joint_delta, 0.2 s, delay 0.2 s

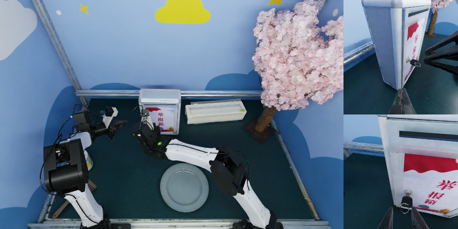R joints 59 132 108 -9 44 22, 419 156 176, 90 17 -39, 19 -98 2, 26. L joints 17 104 60 7 71 36, 432 264 173, 51 -83 -21, -85 -52 0, 0. Camera -125 56 895, 64 -2 -76, -1 -100 1

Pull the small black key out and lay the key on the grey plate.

R516564585416593601519
